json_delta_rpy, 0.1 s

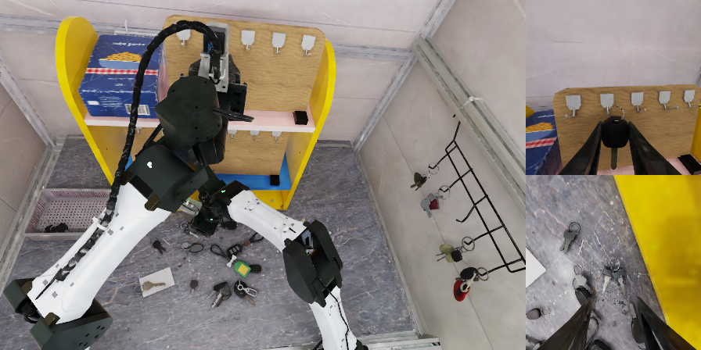R 384 50 62, 14 38 -91, 93 -36 -1, 58. L 450 -4 566, 98 -12 15, -11 -99 -1, 33. Camera 1 2 861, 57 -16 -81, -9 -99 14

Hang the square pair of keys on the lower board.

{"right": {"position": {"x": 3.1, "y": 5.4, "z": -7.4}, "rotation": {"roll": -0.2, "pitch": -0.3, "yaw": -0.2}, "grip": 0.63}, "left": {"position": {"x": 3.7, "y": 2.8, "z": -1.1}, "grip": 0.29}}
